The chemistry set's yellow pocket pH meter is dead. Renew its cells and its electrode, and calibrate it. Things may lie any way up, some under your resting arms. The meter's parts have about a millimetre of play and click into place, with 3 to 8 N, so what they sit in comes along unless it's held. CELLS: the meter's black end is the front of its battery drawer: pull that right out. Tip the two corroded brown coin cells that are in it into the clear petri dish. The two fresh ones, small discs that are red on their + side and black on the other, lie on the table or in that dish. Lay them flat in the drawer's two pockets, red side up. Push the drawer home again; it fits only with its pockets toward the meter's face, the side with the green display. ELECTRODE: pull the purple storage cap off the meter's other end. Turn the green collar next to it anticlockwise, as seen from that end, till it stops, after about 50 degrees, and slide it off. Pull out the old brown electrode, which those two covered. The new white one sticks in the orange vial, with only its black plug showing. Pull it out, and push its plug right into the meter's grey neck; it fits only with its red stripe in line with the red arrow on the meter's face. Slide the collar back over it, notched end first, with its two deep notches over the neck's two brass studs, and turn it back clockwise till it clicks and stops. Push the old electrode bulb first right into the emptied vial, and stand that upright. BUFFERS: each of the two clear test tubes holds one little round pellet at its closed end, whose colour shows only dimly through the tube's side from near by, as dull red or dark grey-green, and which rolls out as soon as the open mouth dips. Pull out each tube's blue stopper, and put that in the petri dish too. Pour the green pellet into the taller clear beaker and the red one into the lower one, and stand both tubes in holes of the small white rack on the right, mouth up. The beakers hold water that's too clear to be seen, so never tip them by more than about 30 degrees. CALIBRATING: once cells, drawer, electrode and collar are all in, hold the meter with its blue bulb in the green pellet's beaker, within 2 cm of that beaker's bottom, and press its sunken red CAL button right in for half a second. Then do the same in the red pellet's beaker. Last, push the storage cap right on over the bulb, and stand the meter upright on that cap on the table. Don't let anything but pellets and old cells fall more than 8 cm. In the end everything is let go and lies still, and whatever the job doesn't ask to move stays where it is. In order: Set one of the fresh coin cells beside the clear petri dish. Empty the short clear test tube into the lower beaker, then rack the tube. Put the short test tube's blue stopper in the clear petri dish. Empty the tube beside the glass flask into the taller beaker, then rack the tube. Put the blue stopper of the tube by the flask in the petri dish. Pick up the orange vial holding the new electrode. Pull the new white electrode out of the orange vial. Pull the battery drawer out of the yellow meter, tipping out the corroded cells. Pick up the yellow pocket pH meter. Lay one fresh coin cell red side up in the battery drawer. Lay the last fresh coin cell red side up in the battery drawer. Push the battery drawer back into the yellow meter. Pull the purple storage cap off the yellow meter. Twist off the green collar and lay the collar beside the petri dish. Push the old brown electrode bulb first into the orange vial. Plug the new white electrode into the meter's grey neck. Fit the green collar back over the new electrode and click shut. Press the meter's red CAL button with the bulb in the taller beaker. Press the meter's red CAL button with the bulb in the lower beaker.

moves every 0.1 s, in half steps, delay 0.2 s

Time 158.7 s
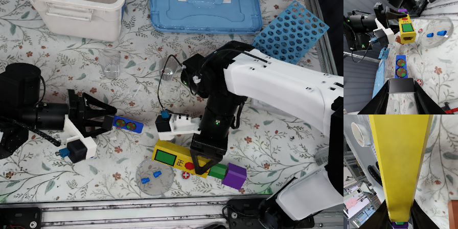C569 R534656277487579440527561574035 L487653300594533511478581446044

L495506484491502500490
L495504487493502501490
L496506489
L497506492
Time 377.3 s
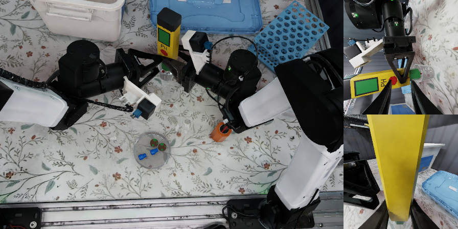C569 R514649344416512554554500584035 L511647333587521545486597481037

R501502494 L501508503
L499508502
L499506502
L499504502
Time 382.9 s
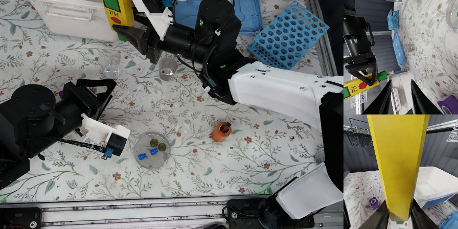C569 R487618341406508534533489594035 L485638311561539569471592474037

R444492488502498501490 L423532466493474528500
R440494481500498504490 L413538468491470531500
R431494477499498506490 L409534464492470534500
R426496465497496510490 L404526477497470532484
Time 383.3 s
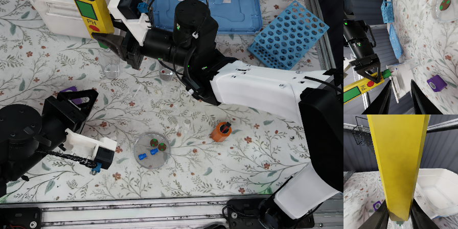C569 R477620337405509529528490595035 L477637304549544575464589471037

R429492463498498513490 L403532492498468535484
R436484468499500515490 L408532501498470535492
R437482464498502517490 L413536522502472537500
R442480464498504517490 L418536540505476534500
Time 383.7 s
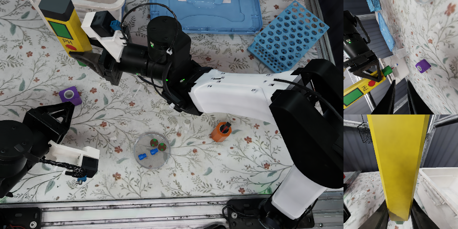C569 R466626328403510522522494597035 L466639300534551579455583466021

R447478467500504518490 L429538545505480531500
R457474479501506516490 L451532536505488525500
R474484498502508514490 L478514522506496514500
R488492512503508513490 L494500513509500504500
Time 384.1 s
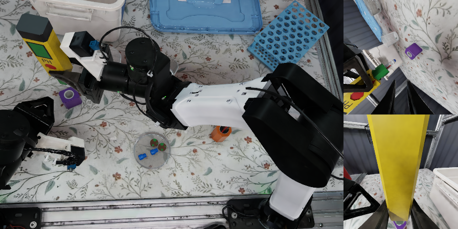C569 R458629319402507519519499598035 L453645305514556582447574459021

R492496516504508511490 L496496507507500499500
R493492514504506509490 L496500504505498498500
R496492513505506507490 L495502502
R496492512505506507490 L496502503
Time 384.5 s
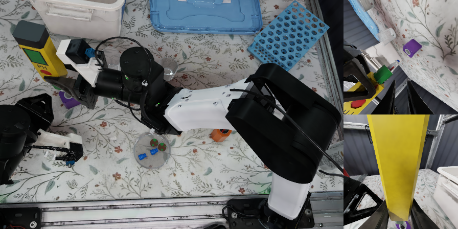C569 R456632318402505520520500598035 L452646307512555582443572460021

R497496510504506506490 L496500503
R497502510504506504490 L496498503
R499506511503506504490 L497496501
R499508511503506504490
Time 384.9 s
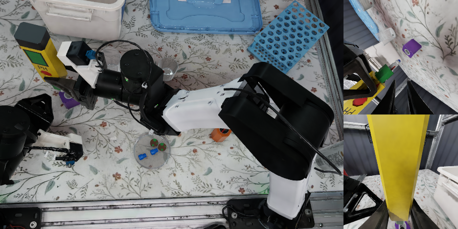C569 R455633319402503520520499598035 L452647308512555583444572460021

R500502509503506504490
R500498509503506504490
R500492509503506504490
R500492509503506504490
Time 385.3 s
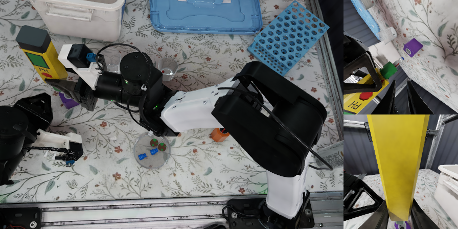C569 R455635319402503520520499598035 L452646308512554584444573461021

R500494509501506503490
R500494509501506503490
R500496509
R499498506
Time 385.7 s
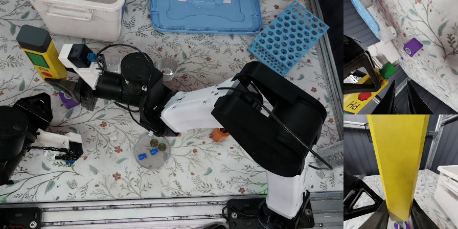C569 R455634319402502520520499598035 L452646308511553584444573461021

hold
hold
R498496499
R498494499
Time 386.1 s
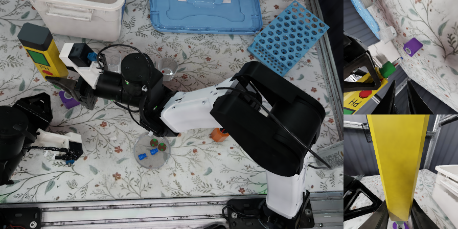C569 R455634320403501522522499597035 L451646308511553584444573461021

R498496499
R498496499
R498496499
R498496499
R498496499
R498496499
R498496499
R498496499
R498496499
hold
R498496499
R498496499
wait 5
R505510503499500497490
R508518506
R509522509497502496490
R509528509
R508534506
R508534506
R508534506
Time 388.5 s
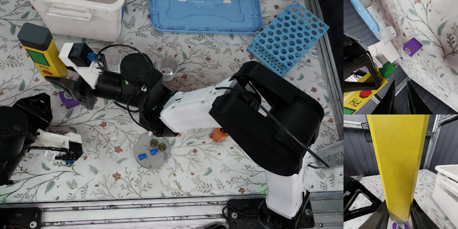C569 R455635320403501523523499597035 L451646308511554584444573461021

R511532505
R509526504
R509524504
R510522503
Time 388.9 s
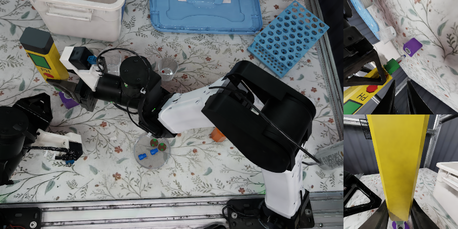C569 R455638320403502523523499597035 L451646308511554584444573461021

R512522504
R512520504
R512520504
R512522504
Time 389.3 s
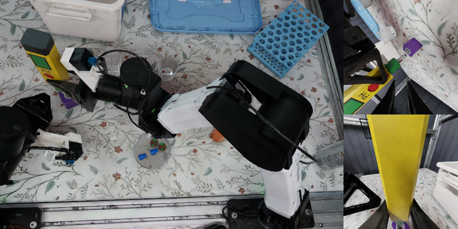C569 R455638320403501523523499597035 L451646308511554584444573461021

R510522503
R510522503
R510518503
R506510501
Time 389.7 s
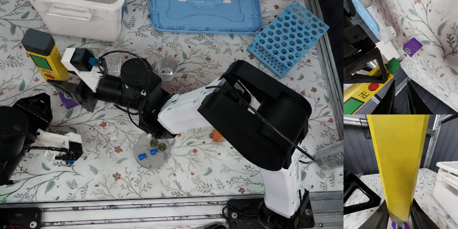C569 R455639320403501523523499597035 L451646308511554584444573461021

hold
hold
hold
hold
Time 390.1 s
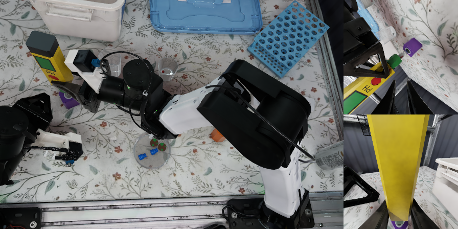C569 R456641321403503523523500597035 L451646308511554584444573461021

hold
R498510499
R498518499
R498526499
R498526499
R498518499502500501490
R498512499
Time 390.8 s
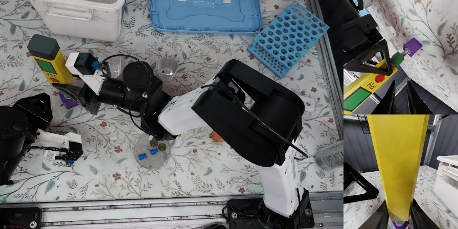C569 R456644321403503523523500597035 L451646308511554584444573461021

R498510499
R496512498
R498510499
R498504499
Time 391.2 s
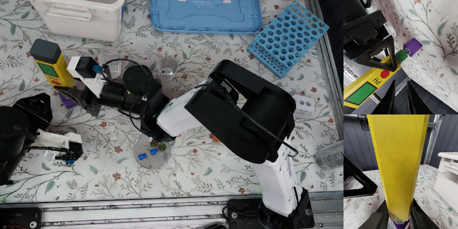C569 R456647321403503523523500597035 L451646308511554584444573461021

hold
hold
hold
hold
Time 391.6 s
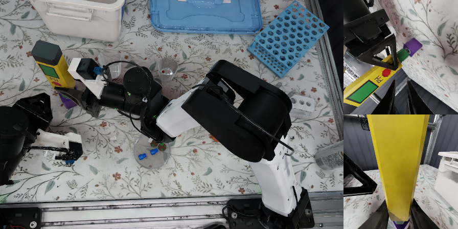C569 R456648321403503523523500597035 L451646308511554584444573461021

hold
R498506499504500502490
R498510499
R501538498498500495490
R504568497491500487490
R504568497490500484490
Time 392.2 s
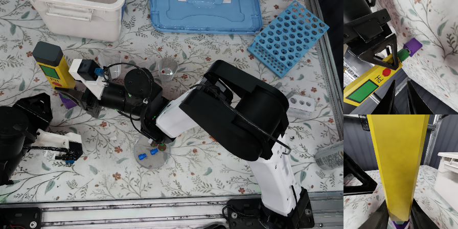C569 R456648321403501523523499597035 L451646308511554584444573461021

R508586497483500476490
R512594495479500470490
R514612489475500465490
R516632486471500459490
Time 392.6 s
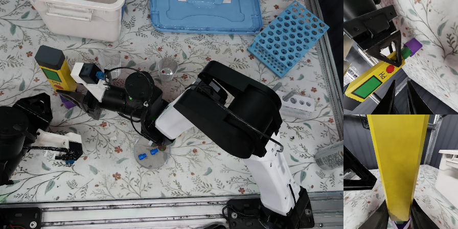C569 R456651320403500523523499597035 L451646308511554584444573461021

R516630486471500459490
R518630487471500459490
R511590492480500472490
R504550497488500483490
R501524498494500490490
R497498501499500497490
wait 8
R497502501499500497514
hold
hold
R500500500502500501489
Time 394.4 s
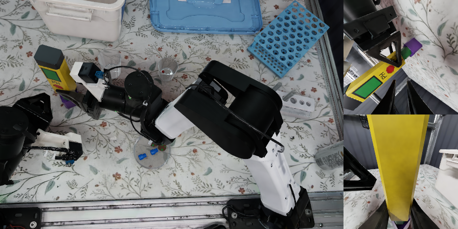C569 R456651321403502523523499597041 L451646308511554584444573461021

R500496500502500501489
R500496500501500503494
R500496500
hold
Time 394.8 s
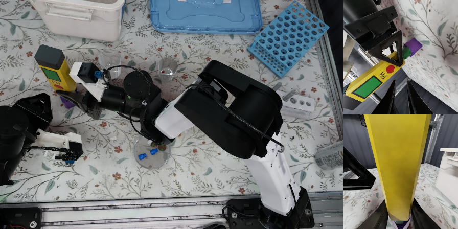C569 R456652321403503523523499597037 L451646308511554584444573461021

R500496500
R500496500501500503539
R500496500501500503539
R500496500501500503520
hold
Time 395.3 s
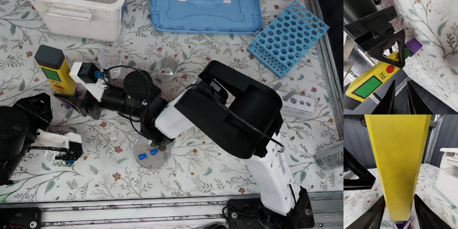C569 R456651321403502523523499597065 L451646308511554584444573461021

hold
hold
R520506496497500492500
R538508495495502487500
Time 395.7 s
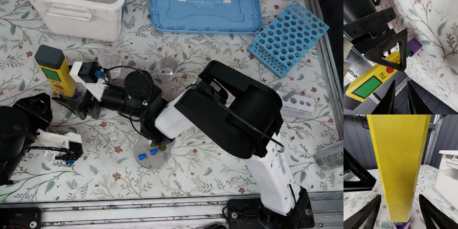C569 R456650321403501523523498597075 L451646308511554584444573461021

R536508491495500487500
R540510491496500485500
R537516489495500482500
R541526485493498479500
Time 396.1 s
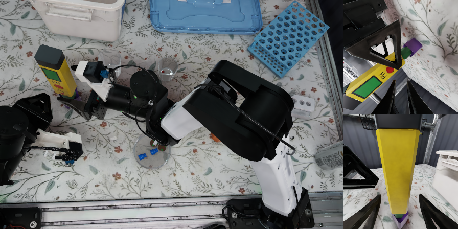C569 R459648320403502524524499597075 L451646308511554584444573461021

R530524488494498481500
R526524488495498482500
R526530488495498482500
R528532485494498481500
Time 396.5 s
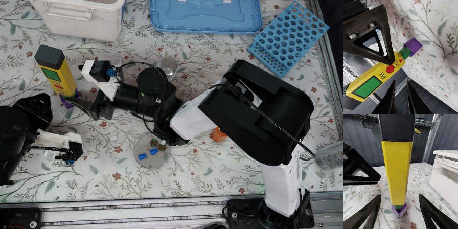C569 R464647320403507524524498597075 L451646308511554584444573461021

R529528487493498483500
R529524487495498484500
R529524487495498484500
R521526488494498486500
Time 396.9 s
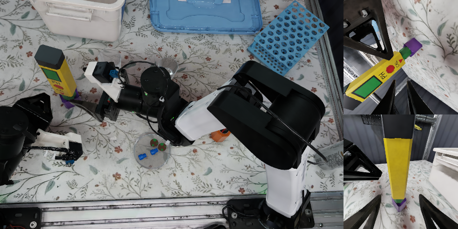C569 R466648319404511524524498597075 L451646308511554584444573461021

R516526490495498488500
R513528491494498490500
R512526490496498491500
R512526490496498491500
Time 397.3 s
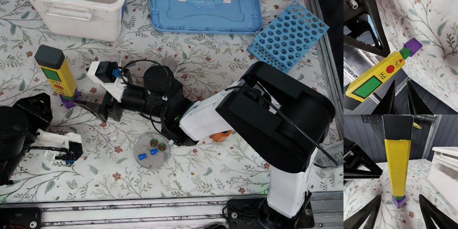C569 R468648319404513524524498597075 L451646308511554584444573461021

R512526490496498491500
R511522492496498491500
R506512496498498495500
R504502497
